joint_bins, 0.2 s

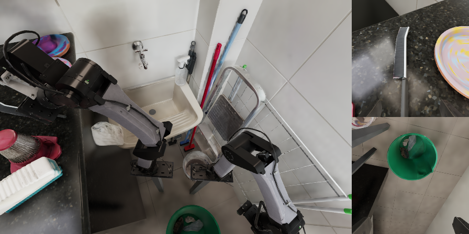R joints -143 86 52 -56 8 -91, -202 -279 267, -8 11 -99, -79 -61 -1, 92. L joints 79 79 134 -88 0 -4, 51 417 691, 15 81 -57, 99 -15 5, 66. Camera -182 39 1055, 51 1 -86, 6 -100 2

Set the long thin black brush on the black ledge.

128 128 128 128 128 128 255 126 127 127 129 126 128 185
